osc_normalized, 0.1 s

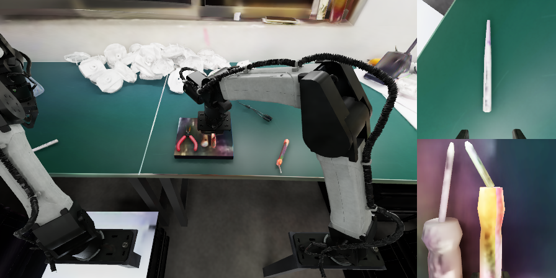R 345 -2 50, 26 1 -96, 0 -100 -1, 14. L 326 593 119, -20 28 -94, 81 59 0, 32. Camera -88 3 547, 63 2 -78, 2 -100 -1

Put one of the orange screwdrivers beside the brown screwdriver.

[0.001, 0.002, 0.002, 0.000, 0.000, 0.000, 1.00, 0.000, 0.000, 0.000, 0.000, 0.000, 0.000, 0.34]
